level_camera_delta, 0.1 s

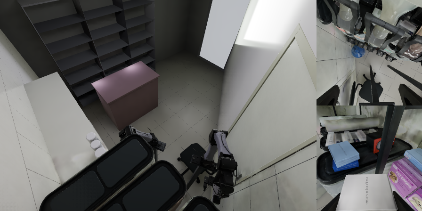R -194 1358 380, 22 31 -93, -97 -4 -24, 71. L 320 1012 165, -19 90 -40, -92 -1 40, 92. Camera 1526, 0 77 64, 100 0 0

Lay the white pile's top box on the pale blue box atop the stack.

R535497483494482488497 L500500500
